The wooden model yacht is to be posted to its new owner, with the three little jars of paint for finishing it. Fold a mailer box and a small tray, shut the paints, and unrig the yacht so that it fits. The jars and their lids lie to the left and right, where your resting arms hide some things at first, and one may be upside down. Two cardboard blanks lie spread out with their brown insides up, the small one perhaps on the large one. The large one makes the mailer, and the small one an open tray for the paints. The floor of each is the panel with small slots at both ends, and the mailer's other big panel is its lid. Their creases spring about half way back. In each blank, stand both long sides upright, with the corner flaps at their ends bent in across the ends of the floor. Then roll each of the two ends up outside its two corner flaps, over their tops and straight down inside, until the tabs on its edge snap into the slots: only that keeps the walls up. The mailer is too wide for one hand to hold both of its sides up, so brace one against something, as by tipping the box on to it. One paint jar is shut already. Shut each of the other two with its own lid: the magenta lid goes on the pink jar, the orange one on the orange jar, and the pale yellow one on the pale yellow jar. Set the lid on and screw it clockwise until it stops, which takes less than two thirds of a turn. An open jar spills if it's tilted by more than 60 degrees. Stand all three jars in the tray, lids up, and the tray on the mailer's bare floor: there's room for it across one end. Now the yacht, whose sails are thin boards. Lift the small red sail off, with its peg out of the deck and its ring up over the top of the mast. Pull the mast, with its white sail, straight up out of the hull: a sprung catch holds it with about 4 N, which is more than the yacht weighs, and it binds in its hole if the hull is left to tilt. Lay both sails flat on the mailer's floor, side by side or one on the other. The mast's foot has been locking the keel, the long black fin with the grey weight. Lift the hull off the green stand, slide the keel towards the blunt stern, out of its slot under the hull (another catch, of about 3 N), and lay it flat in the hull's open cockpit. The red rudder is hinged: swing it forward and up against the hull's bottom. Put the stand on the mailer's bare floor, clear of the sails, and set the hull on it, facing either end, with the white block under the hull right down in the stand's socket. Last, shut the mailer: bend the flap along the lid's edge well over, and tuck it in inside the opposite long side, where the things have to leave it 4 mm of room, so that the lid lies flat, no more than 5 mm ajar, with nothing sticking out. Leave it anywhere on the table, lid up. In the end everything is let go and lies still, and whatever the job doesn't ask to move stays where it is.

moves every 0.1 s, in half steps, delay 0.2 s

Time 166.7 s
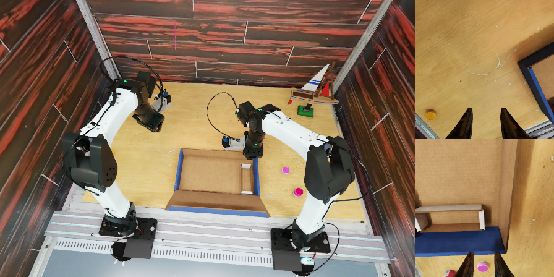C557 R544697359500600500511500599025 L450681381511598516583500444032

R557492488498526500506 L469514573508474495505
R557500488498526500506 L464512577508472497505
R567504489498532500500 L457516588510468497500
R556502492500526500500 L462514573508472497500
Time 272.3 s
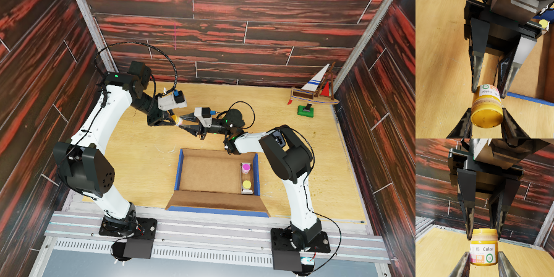C557 R474664376401484502506476597031 L470662376557581514515506401031

R502504504 L500500500500500500490
R502504502 L500500500500500500490
R502504500494498498490
R502504500
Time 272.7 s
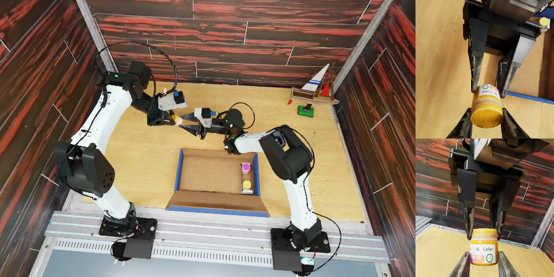C557 R474664376401484503507474596031 L470662376557581514513508401031

R502504500494498498524
R502504500496498498524
R502500498498500500516
R495480492509500507500
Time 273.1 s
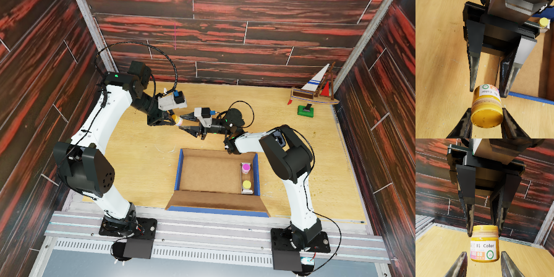C557 R475667377401487502505479598046 L470662376557581514513508401031

R493474487513500509500
R495472490515500509500
R495474492513500509500
R495478492511500507500
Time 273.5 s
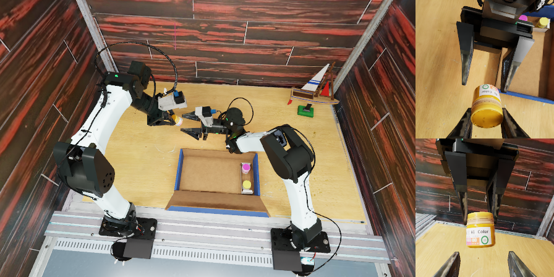C557 R476668378401489503505482598054 L470662376557581514513508401031

R524488494508500505500
R552500498504502504500
R576508498
R590500501
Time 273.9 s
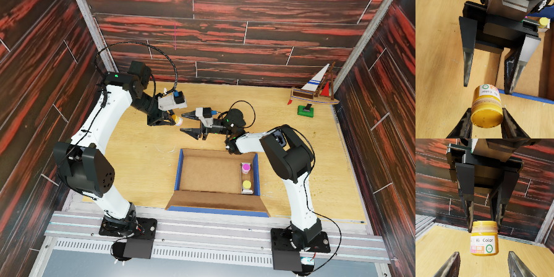C557 R476667376401486502505478597054 L470662376557581514513508401031

R596486501506502504500 L500474500496490502490
R596476497508502505500 L500448500492482505490
R596476493508504503500 L502428498487474507490
R568474493506502504500 L500460494483478507490
